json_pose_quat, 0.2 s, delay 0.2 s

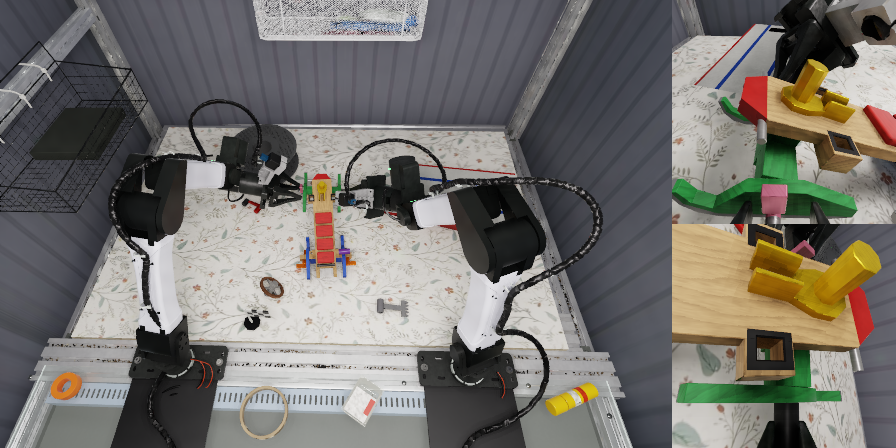R 406 -56 88, 49 76 -43, 68 -2 74, 13. L 404 77 90, 0 -96 -27, -100 0 0, 33. Camera -189 -47 818, 56 3 -83, 3 -100 -1
{"right": {"position": [0.406, -0.056, 0.088], "rotation": [0.011, -0.475, -0.702, -0.531], "gripper": 0.013}, "left": {"position": [0.404, 0.077, 0.090], "rotation": [0.427, 0.563, -0.562, 0.430], "gripper": 0.033}}

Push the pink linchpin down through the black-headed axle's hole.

{"right": {"position": [0.405, -0.058, 0.082], "rotation": [0.013, -0.484, -0.704, -0.519], "gripper": 0.000}, "left": {"position": [0.405, 0.077, 0.094], "rotation": [0.424, 0.560, -0.564, 0.434]}}
